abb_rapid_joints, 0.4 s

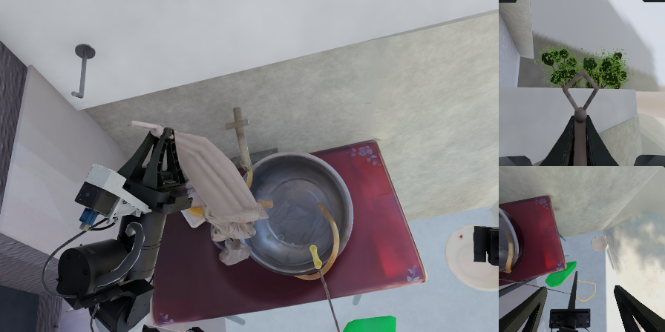R joints -12 76 99 -83 -5 -12, 277 -354 321, 49 -1 -87, 2 -100 3, 92. L joints -30 83 141 -25 -11 6, 252 197 756, 81 -26 52, -31 -95 1, 15. Camera 7 -25 1154, 44 22 -87, 11 -98 -19
T_ROB_R: MoveAbsJ [-11.7,76.4,98.6,-83.2,-5.0,-12.1], vmax, fine, tool0;
T_ROB_R: g_MoveTo 92.2;
T_ROB_L: MoveAbsJ [-29.9,83.4,140.6,-25.1,-10.8,5.7], vmax, fine, tool0;
T_ROB_L: g_MoveTo 15.3;

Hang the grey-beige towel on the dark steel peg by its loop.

T_ROB_L: MoveAbsJ [-11.8,80.2,135.9,-29.2,2.7,-2.5], vmax, fine, tool0;
T_ROB_L: g_MoveTo 0.0;
